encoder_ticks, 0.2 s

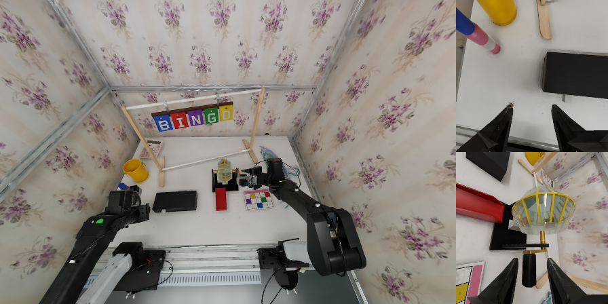R joints 7 81 40 0 -40 -86, 338 -151 137, 49 71 -50, 69 4 73, 44. L joints 0 39 31 -54 -7 -6, 178 325 101, 47 13 -87, 15 -99 -6, 59. Camera -56 -60 791, 64 -2 -77, -2 -100 1
2133,2973,2500,2052,1590,1070,44,2046,2487,2398,1432,1970,1981,59

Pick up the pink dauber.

2133,2973,2500,2052,1590,1070,45,2249,2514,2410,1485,2131,2234,60
